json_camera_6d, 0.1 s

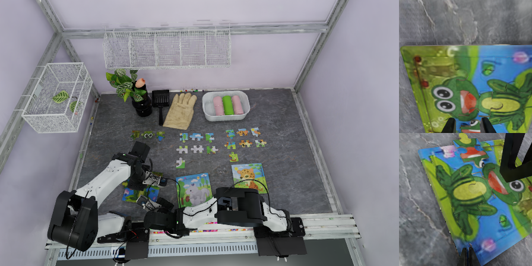R -198 300 937, -58 -15 80, 55 -80 25, 0. L -239 213 957, 2 47 88, -18 87 -46, 23. Camera 970, 0 -53 -85
{"right": {"position": [-0.198, 0.300, 0.937], "rotation": [-0.604, -0.582, -0.545, 0.548, -0.799, 0.246], "gripper": 0.000}, "left": {"position": [-0.239, 0.213, 0.957], "rotation": [0.984, 0.149, -0.101, -0.179, 0.869, -0.461], "gripper": 0.023}}

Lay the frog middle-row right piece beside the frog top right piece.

{"right": {"position": [-0.197, 0.302, 0.939], "rotation": [-0.616, -0.577, -0.536, 0.542, -0.805, 0.242], "gripper": 0.000}, "left": {"position": [-0.238, 0.219, 0.967], "rotation": [0.988, 0.126, -0.088, -0.152, 0.874, -0.462], "gripper": 0.023}}
